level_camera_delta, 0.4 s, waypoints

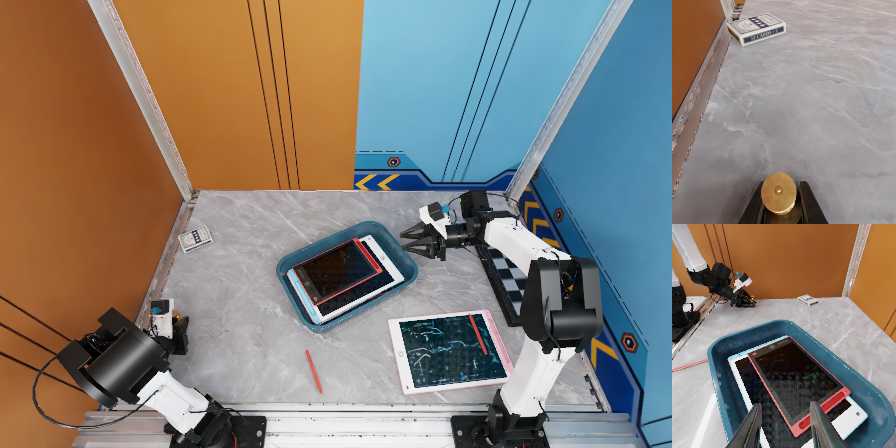R 175 674 510, -97 24 5, 5 0 100, 36. L -411 861 386, 5 47 88, 100 0 -6, 25. Camera 875, 0 77 64, 100 0 0

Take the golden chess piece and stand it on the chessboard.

R488501499500500500499 L515411502502506499496
